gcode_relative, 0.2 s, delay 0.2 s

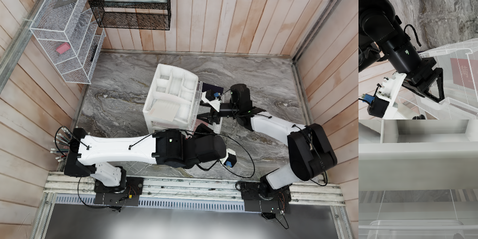R 291 -18 155, 16 92 -35, 98 -18 -2, 62. L 135 -48 271, 68 -44 -59, -48 34 -80, 0. Camera -166 42 934, 47 2 -88, 4 -100 0

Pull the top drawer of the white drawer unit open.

T1 G91 G1 X-4.6 Y-25.8 Z-0.1 A0.1 B-0.3 C-0.2 S69.9
T2 G91 G1 X0.1 Y-0.4 Z0.6 A-0.2 B0.1 C-0.1 S0.0
